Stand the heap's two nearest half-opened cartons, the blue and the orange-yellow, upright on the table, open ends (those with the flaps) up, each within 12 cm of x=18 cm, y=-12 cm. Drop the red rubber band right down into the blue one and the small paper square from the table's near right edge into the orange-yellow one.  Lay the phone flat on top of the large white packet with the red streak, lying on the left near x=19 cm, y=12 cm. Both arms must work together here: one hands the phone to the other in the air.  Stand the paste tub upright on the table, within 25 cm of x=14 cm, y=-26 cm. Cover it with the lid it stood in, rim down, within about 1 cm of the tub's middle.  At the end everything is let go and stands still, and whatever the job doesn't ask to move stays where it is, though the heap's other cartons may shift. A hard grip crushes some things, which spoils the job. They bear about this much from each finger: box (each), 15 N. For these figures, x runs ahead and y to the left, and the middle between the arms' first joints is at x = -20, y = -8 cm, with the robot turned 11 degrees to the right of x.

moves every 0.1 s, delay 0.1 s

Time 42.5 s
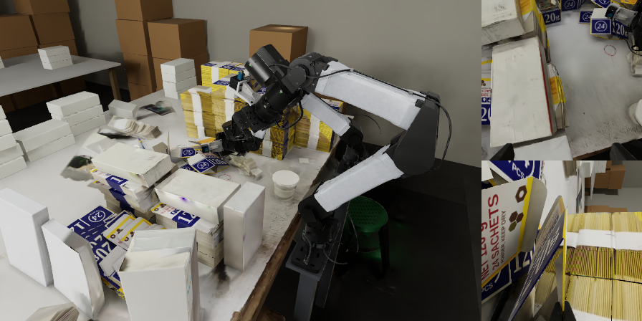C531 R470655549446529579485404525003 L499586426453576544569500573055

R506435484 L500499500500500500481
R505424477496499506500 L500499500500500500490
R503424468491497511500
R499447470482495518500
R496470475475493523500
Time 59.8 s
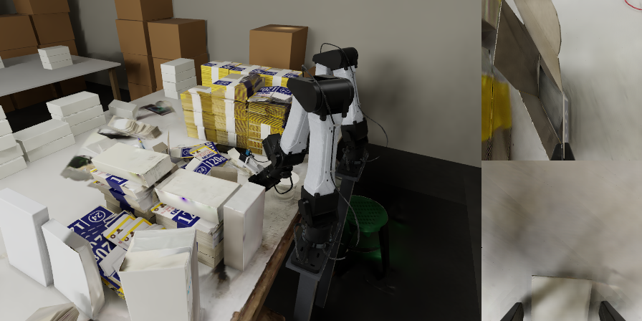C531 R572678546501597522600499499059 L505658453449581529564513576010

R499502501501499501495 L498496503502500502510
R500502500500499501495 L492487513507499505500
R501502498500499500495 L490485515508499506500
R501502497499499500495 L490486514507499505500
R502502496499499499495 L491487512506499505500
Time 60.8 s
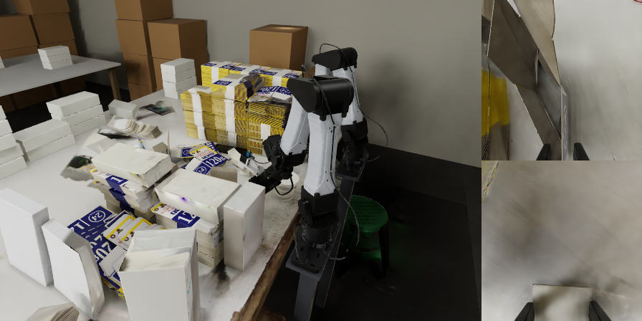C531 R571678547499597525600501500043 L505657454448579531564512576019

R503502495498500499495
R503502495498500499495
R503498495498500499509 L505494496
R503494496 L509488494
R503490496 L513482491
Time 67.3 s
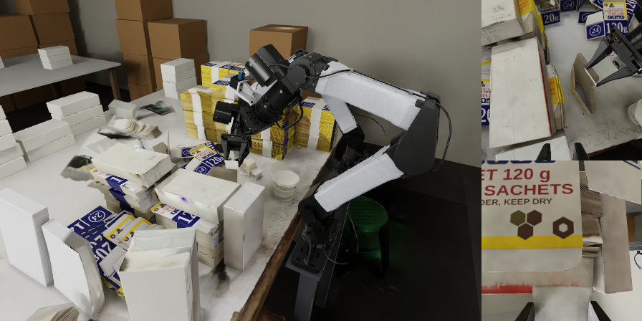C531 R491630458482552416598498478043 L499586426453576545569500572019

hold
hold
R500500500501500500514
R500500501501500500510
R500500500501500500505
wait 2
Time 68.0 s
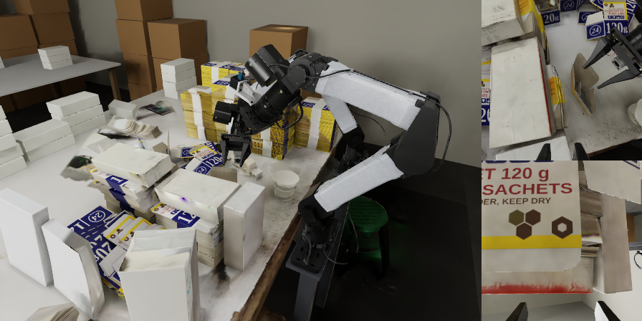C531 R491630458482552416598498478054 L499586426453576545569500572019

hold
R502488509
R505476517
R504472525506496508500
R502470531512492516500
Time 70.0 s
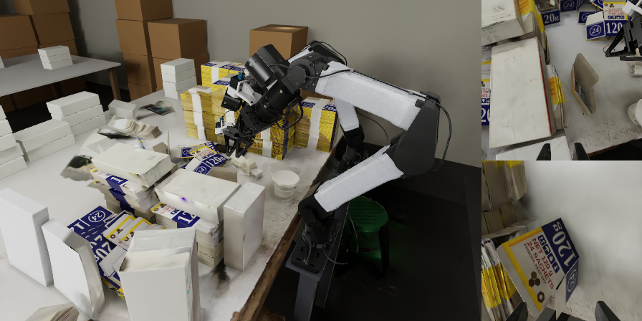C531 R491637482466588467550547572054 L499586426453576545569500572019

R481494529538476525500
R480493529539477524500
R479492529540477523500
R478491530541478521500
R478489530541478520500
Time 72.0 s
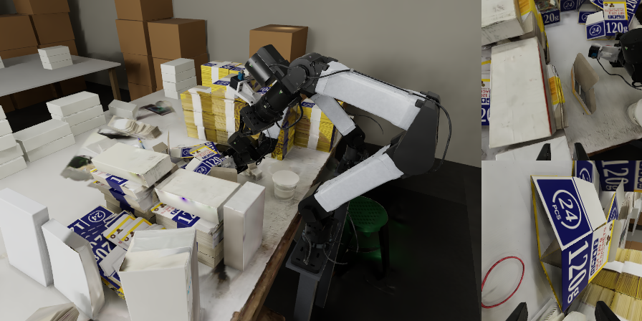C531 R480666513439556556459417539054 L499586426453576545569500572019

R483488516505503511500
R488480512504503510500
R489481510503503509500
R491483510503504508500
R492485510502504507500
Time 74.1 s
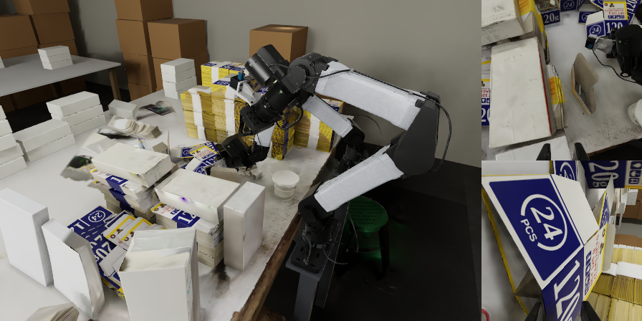C531 R471667520437547562471412537032 L499586426453576545569500573019

R492508505501498502500
R492502504504498505500
R492496504507498508500
R491490505508498509500
R491485506509499510500
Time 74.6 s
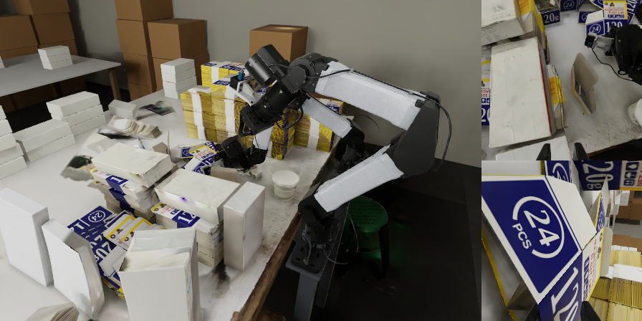C531 R469668522433541563475409532032 L499586426453576545569500573019

R491482508509500510500
R491481508509500511500
R494487507506500508500
R497493504504500505500
R498497503502500502500
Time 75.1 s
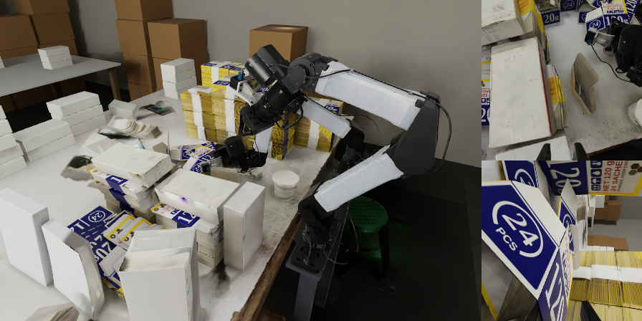C531 R466662524429528565484404524032 L499586426453576545569500573019

hold
R500503501
R500503501
R500503501
R500503501
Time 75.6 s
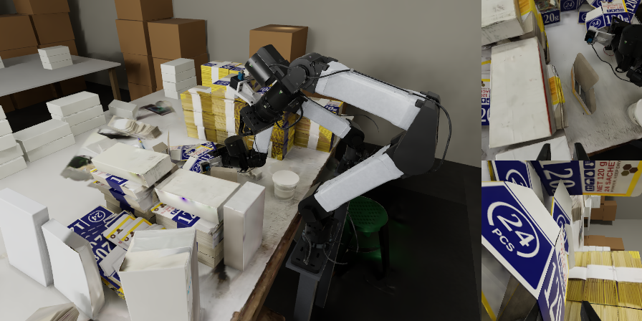C531 R466662524429527565485404523032 L499586426453576545569500573019

hold
hold
hold
hold
R500500500500500500473
R500500499500500500473
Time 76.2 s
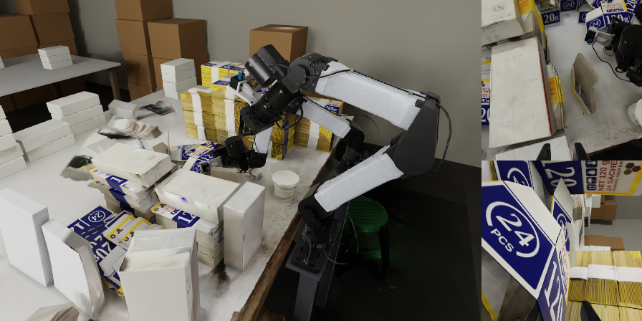C531 R466662525429527566485404523017 L499586426453576545569500573019

R500500500500500500488
hold
hold
hold
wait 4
R501487498 L500499500500500500516
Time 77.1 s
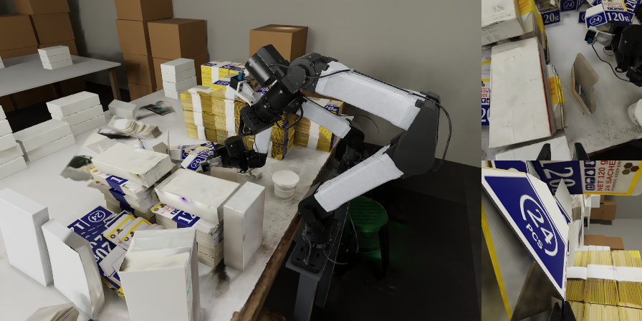C531 R466662525429526566486404523003 L499586426453576545569500573019

R501473496 L500500500500500499516
R504456491 L500500500500500500509
R505441486 L501499500
R505428478499499502500 L491500516511498496500
R506425470498496503500 L480502532521495491500
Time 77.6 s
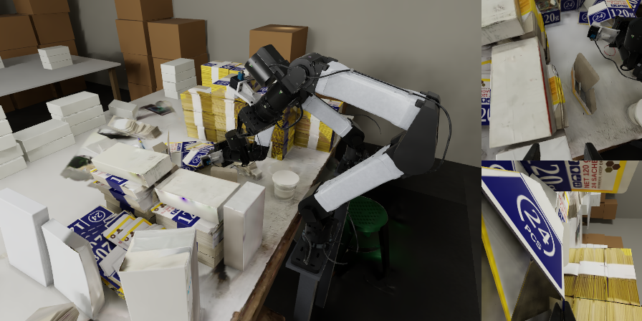C531 R467649523430526566485404523002 L499586426453576545568499573035

R501440471492485503500 L472502545530494487500
R495457477488476504500 L468501552535494485500
R492472480484467504500 L470495553539496485500
R493480481483463504500 L472490552541497486500
R498476474483459505500 L476485549541499485500
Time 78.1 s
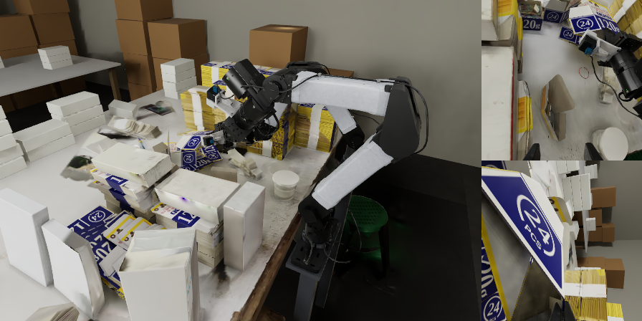C531 R465632517415528544484406530002 L488593441463567565555460573035

R501467465483456508500 L479485547540501484500
R509460458483454509500 L484486541539503481500
R516456456484453510500 L488487536538506480500
R528455455485452510500 L495488530537509479500
R536455454486452510500 L500489525535512479500
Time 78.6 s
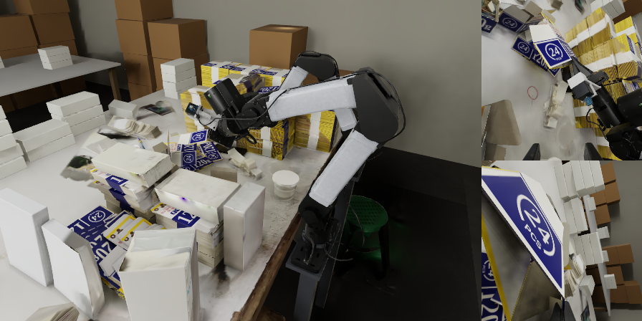C531 R468622512403524496476411538002 L481596454476543587536421549035

R547454453487451509500 L509491518532515477500
R555453453489451510500 L515491513530518477500
R565453455490450510500 L523493506527522477500
R573455457491450509500 L529496500524524476500
R557467465493462506500 L525492499517520485500
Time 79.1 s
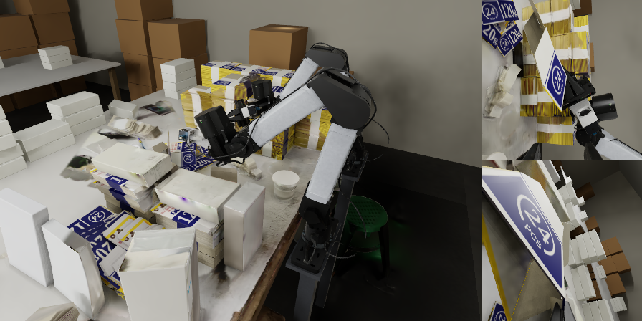C531 R485608503416510446467413536002 L484601457499516599507402516035

R539478472496474504500 L519487499511515494500
R523489479497484501500 L512482501508510502500
R516494484498490500500 L508487500505506503500
R512495488498493499500 L505493500503504502500
R510495490498495499500 L505497500502504501500
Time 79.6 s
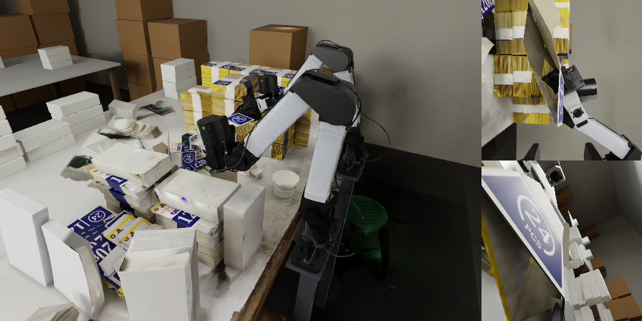C531 R492604498428505431464412531002 L488598457510507599503400506035

R508495492498497499500 L504499499
R505495495 L502501500
R502497497 L501502500
L500502500
hold
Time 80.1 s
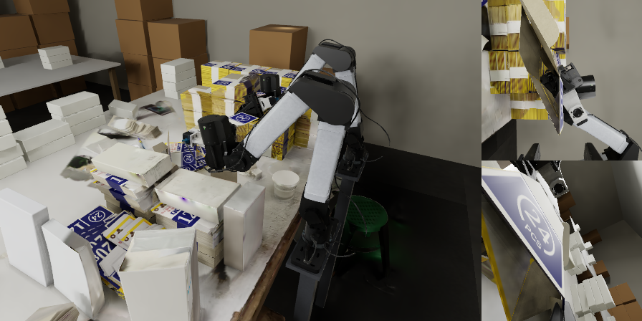C531 R495602497430504429463413532002 L489598457513505599503400505035

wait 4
L502501509
L505502518
L506502524
L506501527
L502499524500497501500
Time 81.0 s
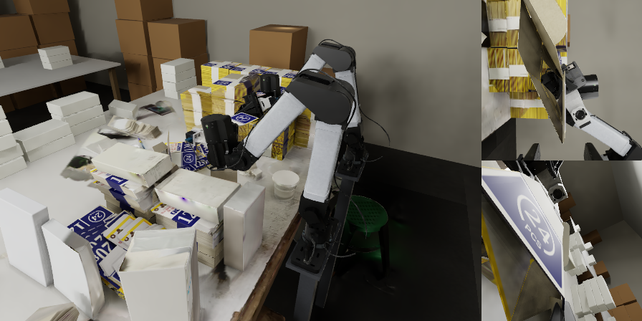C531 R495602496430504429463413532002 L491599463515506599502400506035

L499498522500496502500
L497497520500496502500
L496496520501497502500
L494494515501497502500
L493491511502497503500
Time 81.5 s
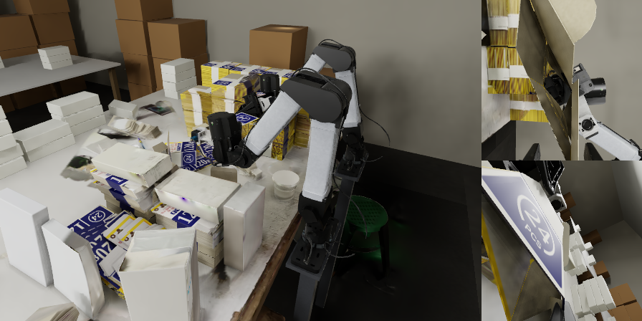C531 R495602496430504429463413532002 L493602469514508599500400508035

L493488507502498504500
L494488506502498504500
L495489506502499504500
L496490505502499503500
L497491504502500503500
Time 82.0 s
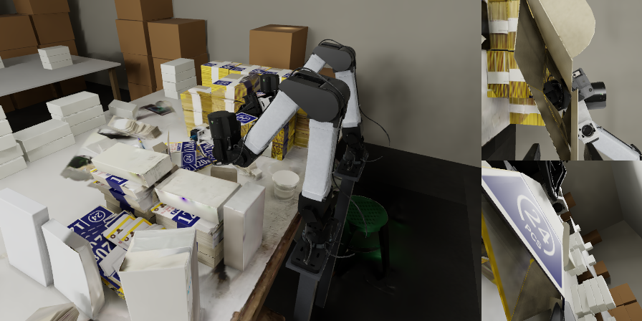C531 R495602496430504429463413532002 L492600470512507599502400507035

L499495503
L500497502
L500499501
hold
hold
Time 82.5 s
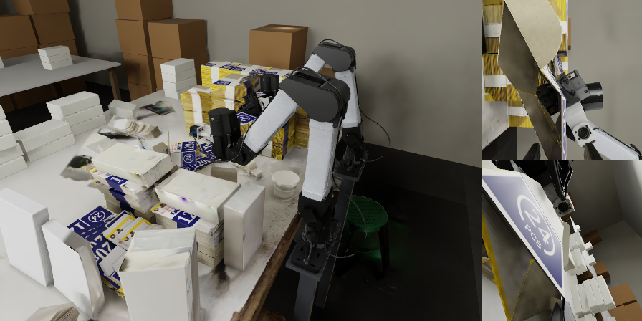C531 R495602496430504429463413532002 L491599471512506599504400506035

hold
hold
L500501499500500500470
L500501499500500500470
L500500499500500500486
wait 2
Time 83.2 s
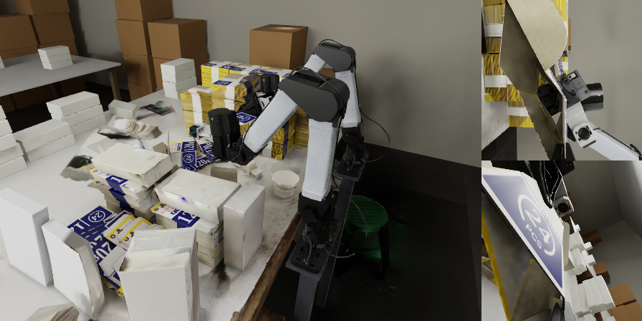C531 R495602496430504429463413532002 L491599471512506599504400506002

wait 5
R500501500500499500526
R500501500500499500526
R500501500500500500514
hold
hold
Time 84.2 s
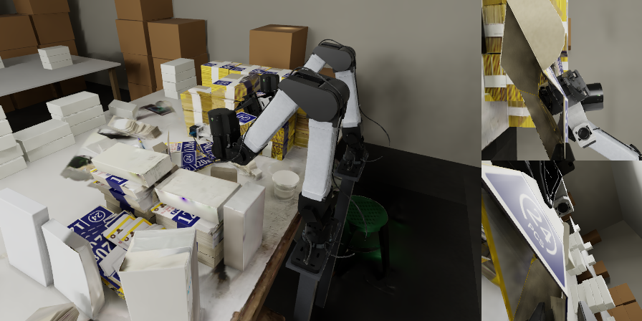C531 R495602496430504429463413532027 L491599471512506599504400506002

hold
R502500503 L496500495
R504499505 L491500490
R507499507 L488501486
R509499508 L484501484
R506509510494506489500 L488515509491494503500
R503519510489511479500 L492529534482488505500
R499527510484516472500 L501544546473485509500
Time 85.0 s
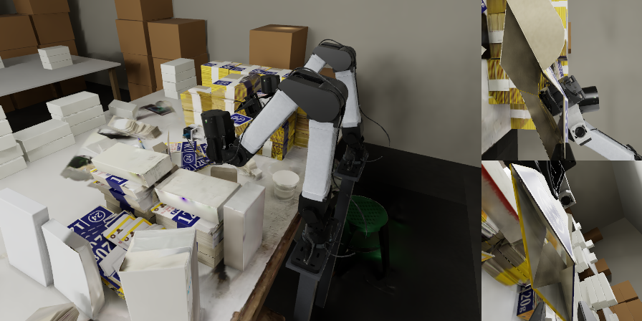C531 R496605498428507431458417536027 L487600471508510599505401510002

R496530512482520468500 L504553543467483513500
R495533513482523465500 L502556526463482517500
R495531508482522465500 L507557516461485519500
R496527503482520467500 L515555505460490520500
R495523499483519469500 L521558497457494521500
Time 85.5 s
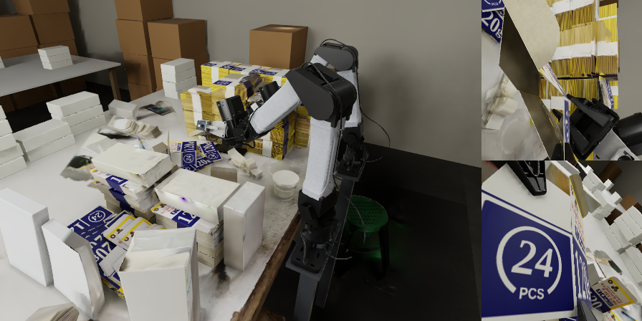C531 R495622506417530453444449565028 L491611486486542589520413545003

R494521497483520469500 L527558488455500521500
R492517496485521471500 L530557482454503520500
R487512498488521474500 L531554474454505520500
R482508503490523476500 L532552468453507519500
R483514508492525475500 L526542464454507521500
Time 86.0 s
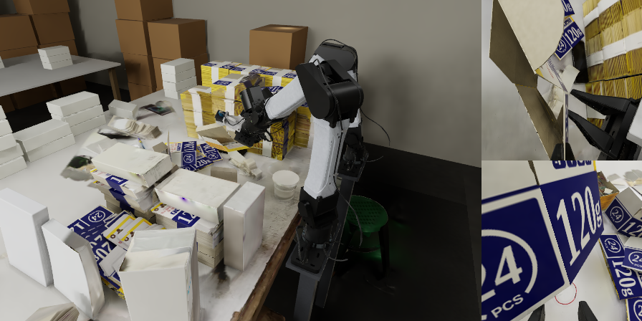C531 R494635506426559469451483586028 L502623485471570565542448574002

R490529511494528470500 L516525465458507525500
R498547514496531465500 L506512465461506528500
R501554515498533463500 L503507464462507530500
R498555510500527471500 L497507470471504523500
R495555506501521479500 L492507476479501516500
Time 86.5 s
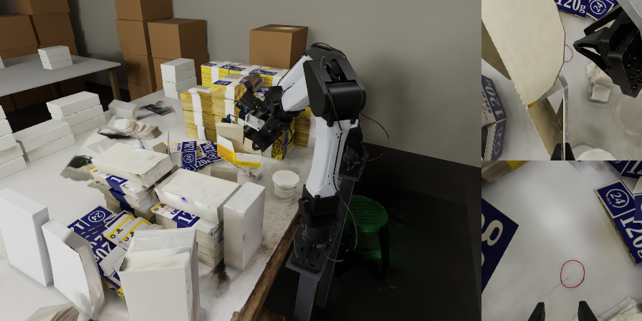C531 R488649507445582487477500597028 L511627478457581540561493579002

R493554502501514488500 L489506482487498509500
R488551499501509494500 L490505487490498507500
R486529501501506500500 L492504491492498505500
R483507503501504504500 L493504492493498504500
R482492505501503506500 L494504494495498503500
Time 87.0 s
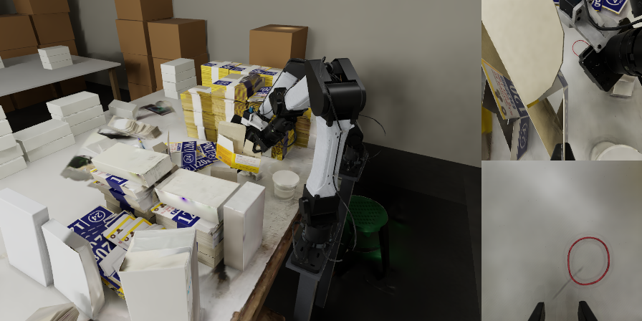C531 R490670505458591492487503599028 L509627474451581533561504579002

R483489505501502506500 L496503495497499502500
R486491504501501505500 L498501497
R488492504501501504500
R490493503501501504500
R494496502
